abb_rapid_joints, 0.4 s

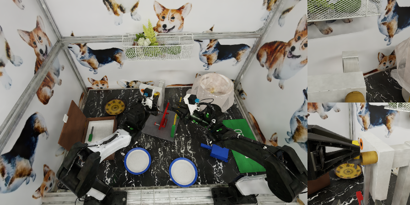R joints 27 78 42 36 -24 -2, 347 -46 282, 62 79 -2, 79 -62 2, 31. L joints -34 87 50 36 -6 0, 407 53 290, 88 -47 -2, -47 -88 0, 19. Camera -128 69 894, 63 -1 -77, -3 -100 -1
T_ROB_R: MoveAbsJ [27.0,77.8,42.1,35.9,-24.2,-1.7], vmax, fine, tool0;
T_ROB_R: g_MoveTo 31.3;
T_ROB_L: MoveAbsJ [-33.6,87.1,50.5,35.7,-5.9,0.3], vmax, fine, tool0;
T_ROB_L: g_MoveTo 19.4;

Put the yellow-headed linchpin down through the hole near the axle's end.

T_ROB_R: MoveAbsJ [26.5,76.4,42.5,32.1,-24.7,-2.5], vmax, fine, tool0;
T_ROB_R: g_MoveTo 30.6;
T_ROB_L: MoveAbsJ [-33.6,87.4,50.3,36.9,-5.8,0.3], vmax, fine, tool0;
T_ROB_L: g_MoveTo 39.2;
